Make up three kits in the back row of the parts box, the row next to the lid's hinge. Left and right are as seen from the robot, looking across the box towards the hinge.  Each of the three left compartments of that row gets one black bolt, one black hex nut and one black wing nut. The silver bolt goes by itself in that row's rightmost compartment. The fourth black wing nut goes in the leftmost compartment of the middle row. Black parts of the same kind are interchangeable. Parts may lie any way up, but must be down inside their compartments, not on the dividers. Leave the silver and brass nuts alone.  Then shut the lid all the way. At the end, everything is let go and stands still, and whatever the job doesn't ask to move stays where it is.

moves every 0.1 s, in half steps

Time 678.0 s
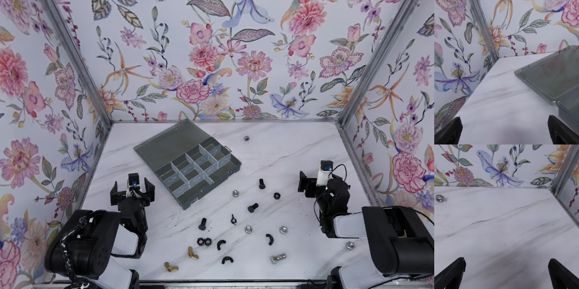C550 R587693380507531595600496494095 L418687368464513592591526532095

L516524489474504504500
L529548479450506507500
L558534472434516509489
L575524471426522510489
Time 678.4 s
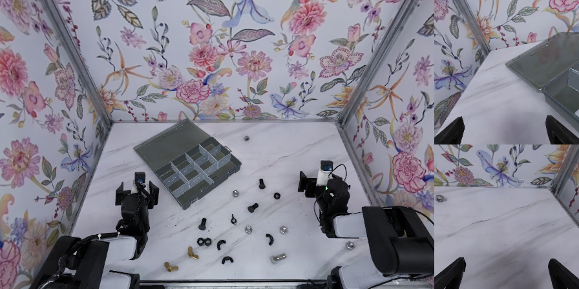C550 R587693380507531595600496494095 L425687366471526592593532520088

L583522465417530510487
L584534452410534512493
L584538446412540512489
L588530445417546508492
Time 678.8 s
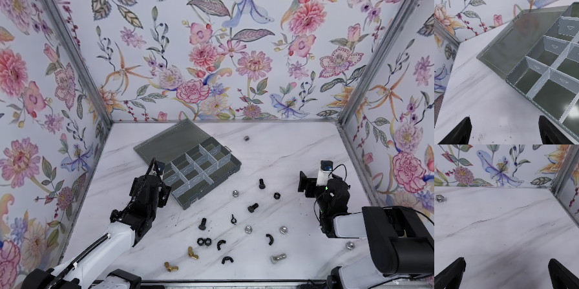C550 R587693380507531595600496494095 L440684364487555583592538490073

L591514450428550503489
L598502456435554501493
L602494457443560496489
L604488456448564493492
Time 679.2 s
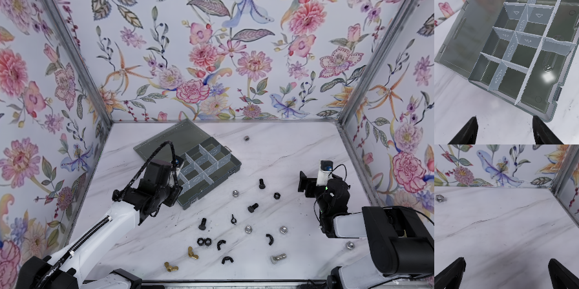C550 R587693380507531595600496494095 L455682361508576564585528456060

L603482459453566489489
L605478460458568485493
L604474465463568482490
L602472465469566480493
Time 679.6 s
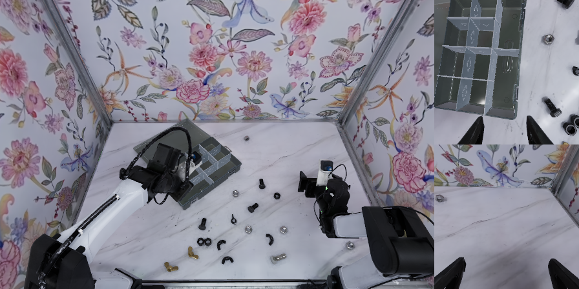C550 R587693380507531595600496494095 L468679360527585546572514431048

L583474477478552482492
L565476487485540486495
L538484489491526490500
L524486489496518495500
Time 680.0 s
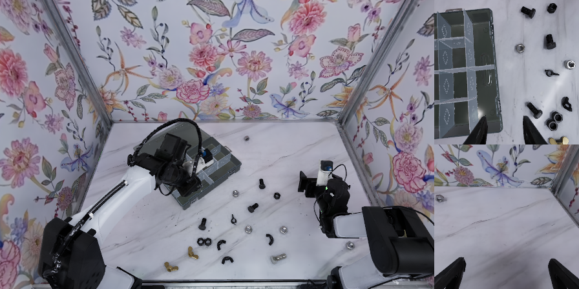C550 R587693380507531595600496494095 L478676359542585531556502418041

L515490487497512497500
L512490492499508498500
L511488495499506498500
L509488495499506498500
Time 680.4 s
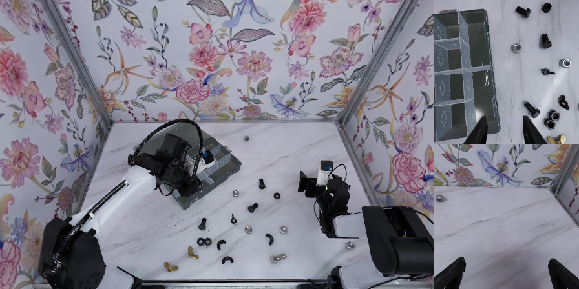C550 R587693380507531595600496494095 L479676358543585529554501416041

L508490498
L504494499
hold
hold
